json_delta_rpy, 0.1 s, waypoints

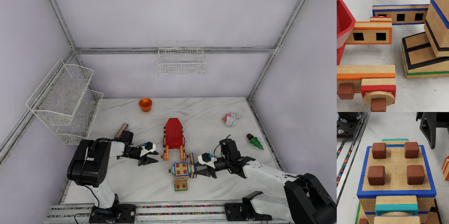R 163 -74 113, -5 93 -37, 100 5 -1, 31. L 248 115 65, -2 -92 -39, -100 1 3, 37. Camera -127 62 878, 65 -1 -76, -2 -100 0

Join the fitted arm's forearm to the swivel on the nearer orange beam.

{"right": {"rotation": {"roll": 0.5, "pitch": -0.5, "yaw": 0.2}, "grip": 0.00}, "left": {"position": {"x": 8.9, "y": -12.4, "z": -6.8}, "rotation": {"roll": -0.7, "pitch": -1.2, "yaw": 0.3}, "grip": 0.39}}
